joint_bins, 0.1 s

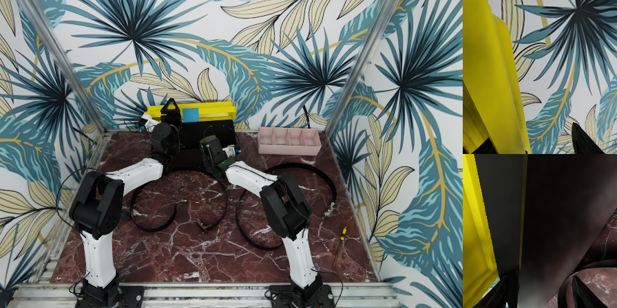R joints 37 121 91 -5 14 97, 497 18 136, 77 28 -57, -53 -23 -82, 64. L joints -23 116 81 47 -27 -81, 575 141 307, 98 7 17, -16 -7 98, 66. Camera -106 -59 894, 62 -2 -79, -1 -100 2

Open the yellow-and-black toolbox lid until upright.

128 131 125 133 128 128 176 129 129 129 128 131 128 180
